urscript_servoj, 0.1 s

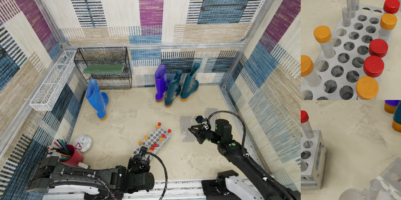R joints 8 52 24 -4 -32 -19, 270 -172 152, 62 63 -46, 71 -70 0, 14. L joints -92 57 30 -31 -55 -50, 132 90 137, 80 -33 -51, -40 -91 -4, 35. Camera -107 58 887, 63 -1 -78, -3 -100 -1
servoj([0.1436, 0.8989, 0.4269, -0.0778, -0.5654, -0.3249]) # right
rq_move(217) # right
servoj([-1.6056, 0.9888, 0.5183, -0.5474, -0.9522, -0.8691]) # left
rq_move(158) # left

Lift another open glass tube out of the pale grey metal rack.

servoj([0.1584, 0.9130, 0.4035, -0.0394, -0.5626, -0.3229]) # right
rq_move(227) # right
servoj([-1.5547, 0.9979, 0.4482, -0.3714, -0.8864, -0.7779]) # left
rq_move(156) # left
